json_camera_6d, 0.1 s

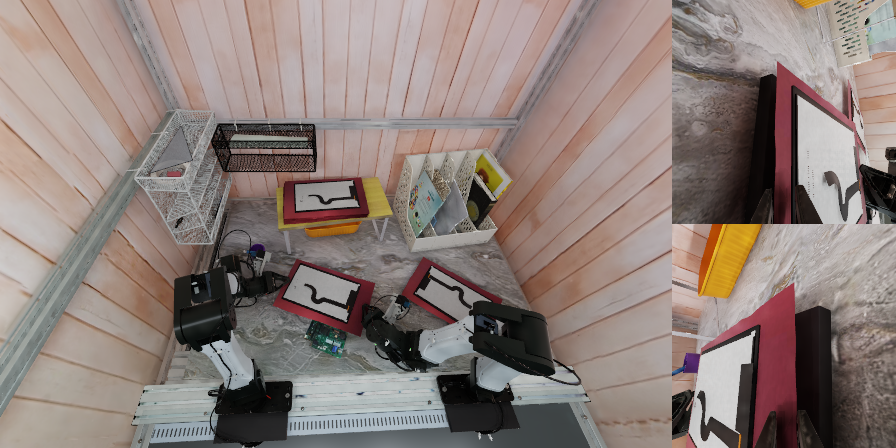R 98 268 869, -34 -35 87, 58 66 49, 13. L -169 191 922, 80 -3 60, 55 -38 -74, 14. Camera 896, 2 -62 -78
{"right": {"position": [0.098, 0.268, 0.869], "rotation": [0.742, -0.670, 0.022, 0.577, 0.656, 0.486], "gripper": 0.013}, "left": {"position": [-0.169, 0.191, 0.922], "rotation": [-0.253, -0.925, 0.284, 0.550, -0.379, -0.745], "gripper": 0.014}}

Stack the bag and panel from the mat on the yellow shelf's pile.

{"right": {"position": [0.097, 0.265, 0.866], "rotation": [0.744, -0.668, 0.018, 0.573, 0.653, 0.495], "gripper": 0.011}, "left": {"position": [-0.170, 0.187, 0.919], "rotation": [-0.250, -0.929, 0.272, 0.553, -0.367, -0.748], "gripper": 0.011}}
